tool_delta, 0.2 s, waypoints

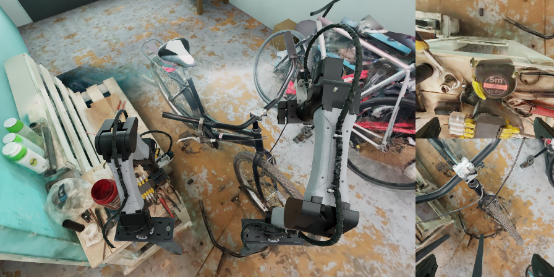R 256 548 417, 1 89 47, 100 0 -3, 93. L -274 993 427, -2 99 15, 67 12 -73, 93. Camera 1111, -2 85 53, 100 3 0

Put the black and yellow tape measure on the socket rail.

L500505510496498502500
